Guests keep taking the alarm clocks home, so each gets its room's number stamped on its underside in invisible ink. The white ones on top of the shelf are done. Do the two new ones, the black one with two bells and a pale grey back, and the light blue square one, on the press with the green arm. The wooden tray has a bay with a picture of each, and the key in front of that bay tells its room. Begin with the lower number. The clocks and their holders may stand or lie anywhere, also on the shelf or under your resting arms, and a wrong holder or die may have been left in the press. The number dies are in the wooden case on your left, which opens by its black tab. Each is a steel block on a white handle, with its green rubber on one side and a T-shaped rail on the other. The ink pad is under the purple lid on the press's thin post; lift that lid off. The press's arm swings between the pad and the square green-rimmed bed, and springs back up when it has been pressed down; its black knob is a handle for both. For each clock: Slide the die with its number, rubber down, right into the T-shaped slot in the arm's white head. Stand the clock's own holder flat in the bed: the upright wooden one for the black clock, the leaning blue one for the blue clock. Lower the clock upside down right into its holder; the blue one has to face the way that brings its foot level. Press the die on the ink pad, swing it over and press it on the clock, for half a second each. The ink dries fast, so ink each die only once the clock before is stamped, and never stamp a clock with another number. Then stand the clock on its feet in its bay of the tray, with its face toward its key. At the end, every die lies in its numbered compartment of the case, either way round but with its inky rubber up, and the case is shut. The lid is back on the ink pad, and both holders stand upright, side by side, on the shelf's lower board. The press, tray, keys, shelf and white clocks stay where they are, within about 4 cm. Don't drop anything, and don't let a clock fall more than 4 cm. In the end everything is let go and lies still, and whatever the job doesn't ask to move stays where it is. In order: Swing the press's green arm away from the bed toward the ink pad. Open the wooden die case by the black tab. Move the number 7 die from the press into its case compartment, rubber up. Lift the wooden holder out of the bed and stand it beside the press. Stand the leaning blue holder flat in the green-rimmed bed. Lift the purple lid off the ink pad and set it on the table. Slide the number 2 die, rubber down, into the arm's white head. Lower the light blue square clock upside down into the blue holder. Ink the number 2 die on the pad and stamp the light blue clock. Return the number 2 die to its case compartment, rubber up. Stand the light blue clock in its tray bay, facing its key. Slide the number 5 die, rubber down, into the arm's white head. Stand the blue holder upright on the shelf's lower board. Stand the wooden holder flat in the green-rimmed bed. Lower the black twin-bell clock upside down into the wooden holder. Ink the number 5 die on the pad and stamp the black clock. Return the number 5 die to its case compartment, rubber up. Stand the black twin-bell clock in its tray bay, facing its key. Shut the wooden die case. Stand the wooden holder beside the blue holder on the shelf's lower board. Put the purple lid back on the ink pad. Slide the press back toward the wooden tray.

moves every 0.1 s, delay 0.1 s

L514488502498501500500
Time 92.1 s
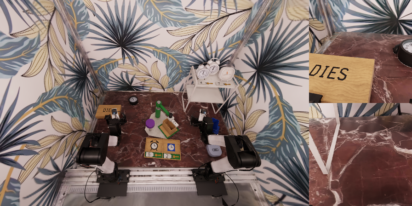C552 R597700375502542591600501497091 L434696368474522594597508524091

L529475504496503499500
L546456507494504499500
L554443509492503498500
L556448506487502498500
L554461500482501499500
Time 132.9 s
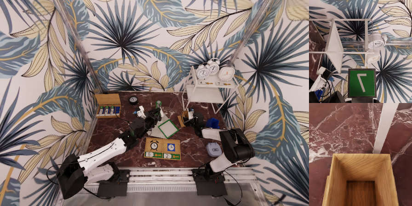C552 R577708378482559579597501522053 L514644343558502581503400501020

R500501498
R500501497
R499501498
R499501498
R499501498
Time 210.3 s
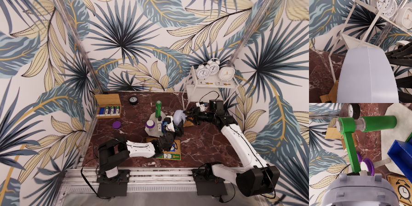C552 R556661350422547542541588478045 L544664337546498589578452459059

L500498499500500499482
L500498500500500499482
L499498500500500499490
hold
hold
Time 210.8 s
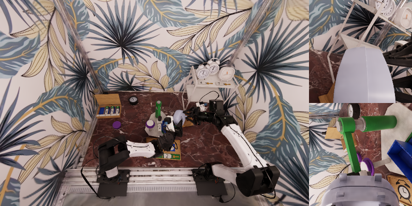C552 R556661350422547541541588478045 L545663337547497588577452458041

hold
L498499500500499500483
L498499500500499500483
L498500500500499500486
L498500501500499500486
L498500501500499500486
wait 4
R501500500500500500514
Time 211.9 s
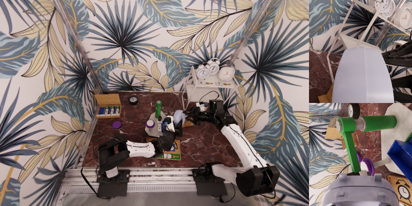C552 R556661350422547541541588478045 L545663337547497588577452458039

R501500500500500500508
R500500500500500500505
hold
L502500498
L502500498
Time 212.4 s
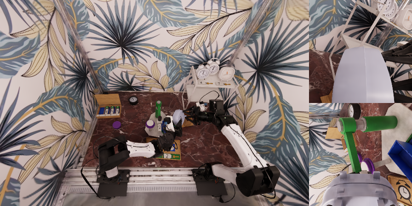C552 R556661350422547542541588479053 L544663338545497589578452459039

L502500499
R501502499500500500519
R501502500500500500519
R500502499500500500511
hold
hold
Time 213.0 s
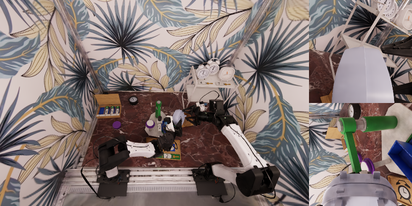C552 R556661350422547542541588479071 L544663337545497589578452459039

hold
R512495493
R524488487
R522475477502499506500 L493495500495504495490
R513462469506498512500 L485490500490508489490
R483457467511495521507 L474483500482513482490
R462461470514494528507 L467476501477516476490
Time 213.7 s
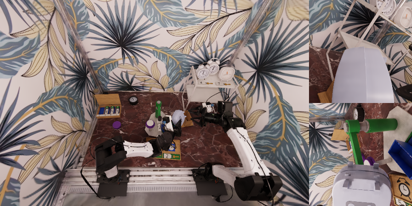C552 R562652345420537547534593485074 L540661337550500586572444458039

R450469478513494532505 L467477499473519473490
R447463488514495533500 L471484495470522473490
R456459504513500527500 L475493493469525475490
R465459515512504521500 L477497491467527476490
R482466517509506514500 L477495490467527475490
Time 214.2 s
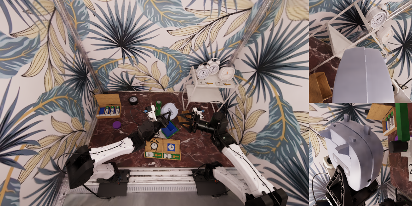C552 R539646337408503539503600499079 L522646341569502573534411471039

R494477515506507509500 L477491487467528474490
R501486510503506505500 L482490485471526476490
R501492506501504503500 L487491485475523479490
R500496504500503502500 L497496485482518486490
R500497503500503502500 L502499487488512492490
